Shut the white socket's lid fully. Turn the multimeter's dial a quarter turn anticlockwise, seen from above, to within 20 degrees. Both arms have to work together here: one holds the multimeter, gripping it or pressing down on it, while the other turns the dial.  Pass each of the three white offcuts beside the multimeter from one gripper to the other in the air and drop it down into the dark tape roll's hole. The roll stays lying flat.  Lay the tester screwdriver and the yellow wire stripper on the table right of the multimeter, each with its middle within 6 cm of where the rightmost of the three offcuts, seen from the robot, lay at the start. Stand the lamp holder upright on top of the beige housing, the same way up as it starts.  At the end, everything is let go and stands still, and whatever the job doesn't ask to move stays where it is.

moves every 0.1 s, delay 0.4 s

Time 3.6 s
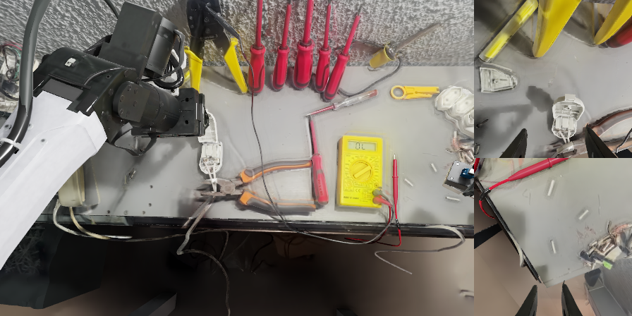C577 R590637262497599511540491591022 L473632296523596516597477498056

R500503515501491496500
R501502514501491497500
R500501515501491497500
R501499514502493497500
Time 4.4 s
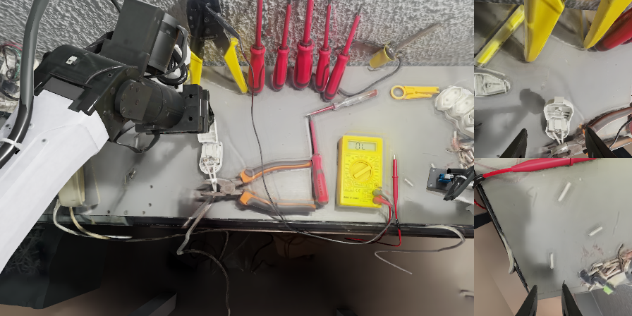C577 R589642265500600506523494597022 L475631297525595517597475497056

R501496510502498499500
R500496508
R500498505
hold
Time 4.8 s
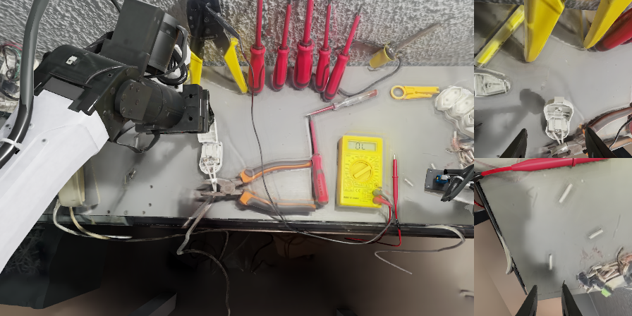C577 R589643266501600507521493598022 L475631297525595517597475497056

hold
hold
hold
hold
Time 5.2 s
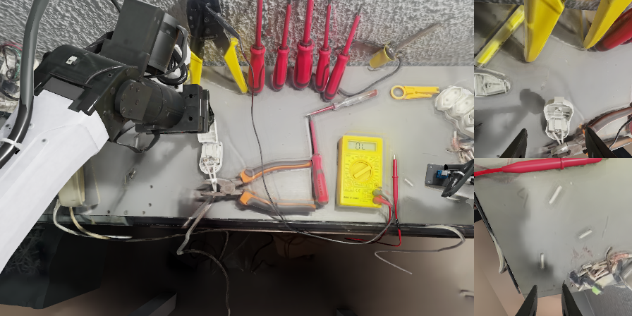C577 R589642268501600509519491598022 L475631297525595517597475497056

R499506499498500500500 L503509501500500499500
R499513498495500500500 L507517501500501497500
R499519496493500501500 L507524498498502498500
R499521494493501501500 L507529494495502498500
R499517494494501501500 L507526494496502499500
R499513494496501501500 L508523495497502499500
R499507496 L506515494497501500500
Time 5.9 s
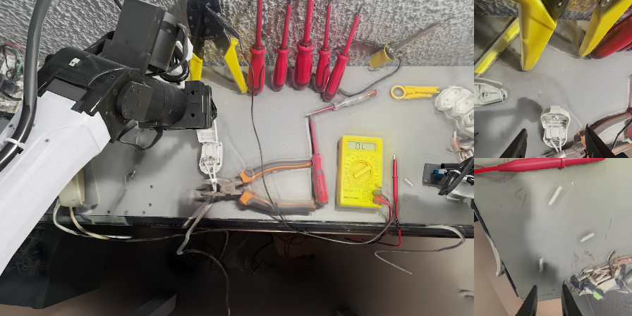C577 R589644268501600506519494598022 L476632299527594521596473496056

R499503497 L505510492497501500500
R499502497 L503507492497501500500
R500502497 L502506493
R500502497 L502505493
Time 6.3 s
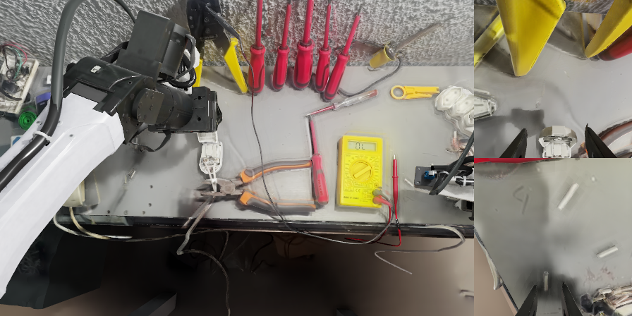C577 R589650267500600500519500598022 L478639300529594519596471495056

R500502497 L502505493
R500502497499501500495 L502505494498501500495
R500502497499501500495 L501504495498501500495
R500502497499500500492 L500502497499500500492
R500502497499500500492 L500501499499500500492
